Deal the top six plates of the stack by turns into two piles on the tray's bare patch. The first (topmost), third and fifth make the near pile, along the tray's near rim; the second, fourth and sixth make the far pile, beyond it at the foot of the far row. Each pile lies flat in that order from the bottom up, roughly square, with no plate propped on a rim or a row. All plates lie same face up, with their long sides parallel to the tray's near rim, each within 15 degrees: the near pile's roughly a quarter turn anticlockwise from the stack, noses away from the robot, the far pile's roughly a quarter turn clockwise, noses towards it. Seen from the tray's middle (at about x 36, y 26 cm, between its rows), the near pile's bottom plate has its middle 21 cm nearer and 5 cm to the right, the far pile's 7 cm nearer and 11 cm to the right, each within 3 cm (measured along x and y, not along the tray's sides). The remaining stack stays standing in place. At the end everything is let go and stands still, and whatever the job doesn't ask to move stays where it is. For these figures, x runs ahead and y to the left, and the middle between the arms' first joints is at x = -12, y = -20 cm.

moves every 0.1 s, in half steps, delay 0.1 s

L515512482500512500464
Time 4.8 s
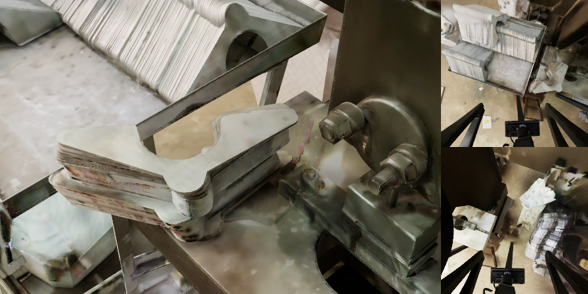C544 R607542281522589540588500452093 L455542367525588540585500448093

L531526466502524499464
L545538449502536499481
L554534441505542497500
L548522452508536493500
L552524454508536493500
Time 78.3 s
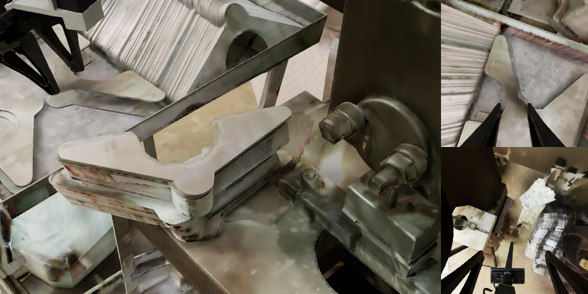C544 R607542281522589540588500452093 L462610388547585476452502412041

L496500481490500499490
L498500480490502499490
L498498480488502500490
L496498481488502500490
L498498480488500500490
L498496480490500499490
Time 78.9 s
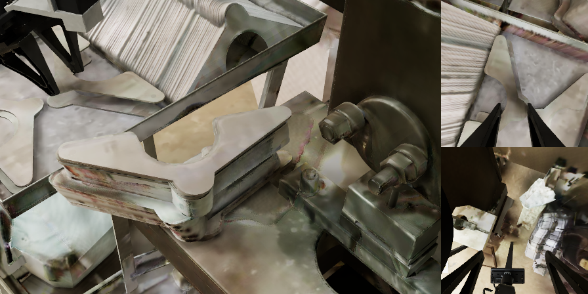C544 R607542281522589540588500452093 L462611388547585476452502412041

L498494480490500499490
L498494480490500499490
L498494480490500499490
L498494480490500499490
L498494480489500497490
L498494480489500497490
L498494480490500499490
L498494480490500499490
L498494480489500497490
L498494480489500497490
L498494480490500499490
L498494480490500499490
L498494480489500497490
L498494480489500497490
L498492480489500497490
L498492480490502499490
L498492480489500497490
L498492480489500497490
L498494480489500497490
L498492480489500497490
L498494480489500497490
L498494480489500497490
L498494480489500497490
L498492480489500497490
L498492480489500497490
L498494480490500499490
L500494479490502499490
L500494479490502499490
L500494479488502500490
L501494481488500500490
L501492481490500499490
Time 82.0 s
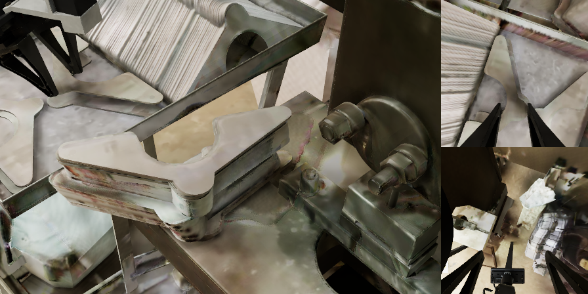C544 R607542281522589540588500452093 L462611388547585476452502412041

L501494481490500499490
L501494481490500499490
L501494481490500499490
L501494481490500499490
L501494481490500499490
L500494484490500499490
L502494487492500498490
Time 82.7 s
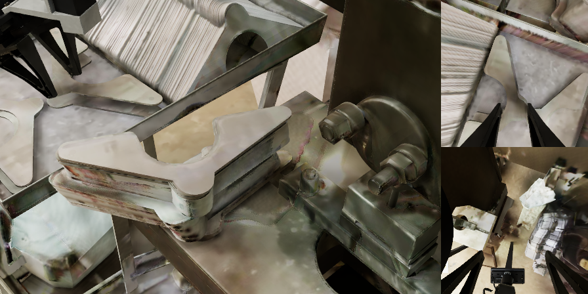C544 R607542281522589540588500452093 L461611387547584474452500412041

L502496492
L503498498
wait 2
L503498501
L503496501
L504496502
L504496502
L504496502
L504504507501506497490
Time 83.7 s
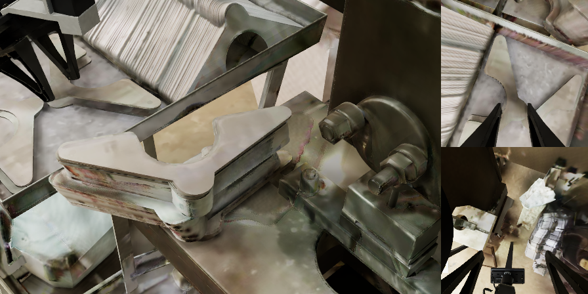C544 R607542281522589540588500452093 L461611385547584472452498413041

L506510510502512496490
L505514509502510496490
L506514506502506496490
L505504504
L505502504
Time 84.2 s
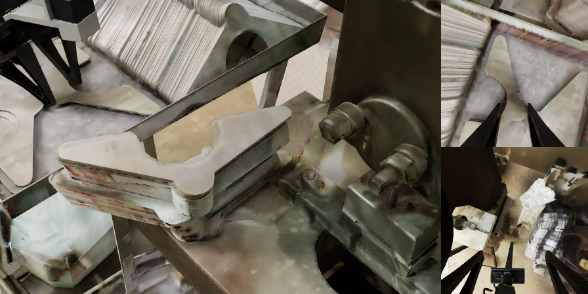C544 R607542281522589540588500452093 L461613386547583470448498414041

L505502504502502499514
L505502504502502499507
L505502504
L505502504
L505502504
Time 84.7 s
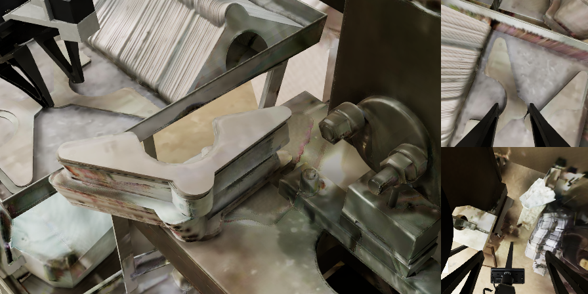C544 R607542281522589540588500452093 L461613386547583470448498415048

L503502505
L503502505
L505476504
L507452500502498499500
L515420489502490499510
L521394476503482501510
L536378459505468501506
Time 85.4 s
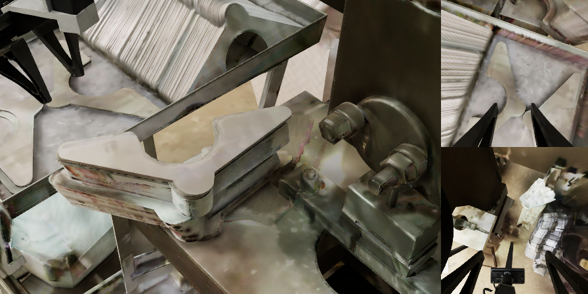C544 R607542281522589540588500452093 L462609385547583470450497414054

L549380440504458502500
L556404429501450502500
L556426440501444502500
L554446449503440501500
L553452456505438501500
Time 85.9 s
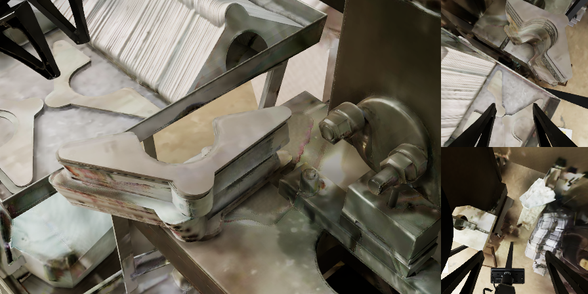C544 R607542281522589540588500452093 L470589369550585483474496404057

L554458457507438500500
L552460461510438501500
L548468463511436503500
L546474464511434503500
L547478466511434503500
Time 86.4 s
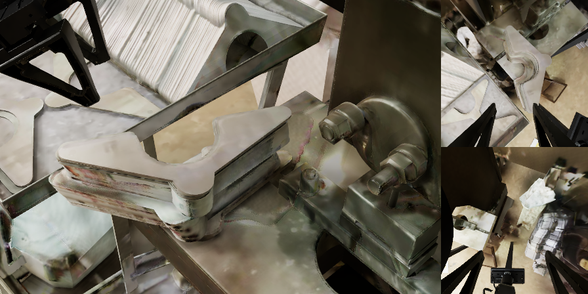C544 R607542281522589540588500452093 L479584354551586495501494400057

L547480466513434502500
L538482485512442500500
L536490486512446498500
L535494489514450497500
L534494487516458496500
